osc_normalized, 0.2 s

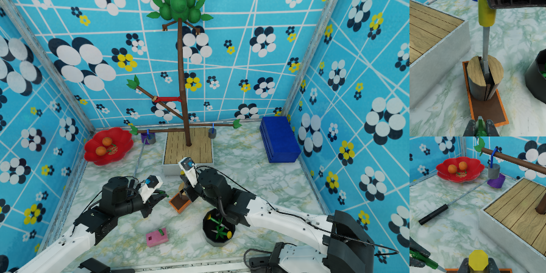R 277 9 228, 69 62 -37, 67 -74 1, 14. L 242 96 159, 43 -75 -50, -87 -50 0, 9. Camera -65 -43 839, 65 -4 -76, -7 -100 -1

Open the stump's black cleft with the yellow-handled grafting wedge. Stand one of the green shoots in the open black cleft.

[0.000, 0.002, -0.019, -0.020, 0.013, -0.001, 1.00, 0.000, 0.000, 0.000, 0.000, 0.000, 0.000, 1.00]
